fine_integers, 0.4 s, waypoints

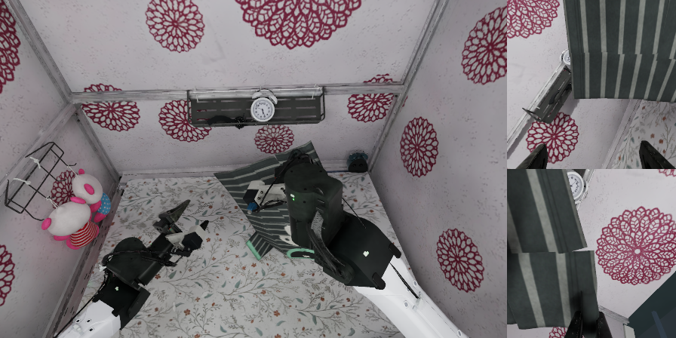R 319 -136 521, 99 -5 -10, 11 44 89, 11. L 327 108 318, 82 -58 5, -32 -52 -80, 75. Camera -61 -44 887, 69 -1 -72, -3 -100 -2
31899,-13590,52051,9450,14544,7926,1139,32714,10842,31850,-14578,14082,-21016,7536

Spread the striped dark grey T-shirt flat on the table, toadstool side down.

31862,-13629,52094,9439,14545,7918,0,41731,6058,34412,-12240,15421,-24876,7456
